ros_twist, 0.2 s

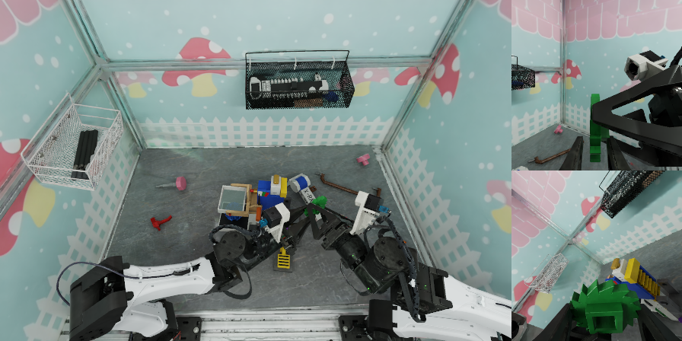R 188 -102 370, 87 48 -5, 30 -61 -73, 62. L 186 -77 356, 48 -82 31, -87 -49 3, 26. Camera -121 48 892, 63 -1 -77, -1 -100 0

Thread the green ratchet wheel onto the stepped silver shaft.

right_twist: {linear: {x: 0.000, y: 0.000, z: 0.000}, angular: {x: 0.00, y: 0.00, z: 0.00}}
right_gripper: {position: 0.020}
left_twist: {linear: {x: 0.001, y: -0.001, z: 0.002}, angular: {x: 0.00, y: 0.00, z: 0.00}}
left_gripper: {position: 0.026}
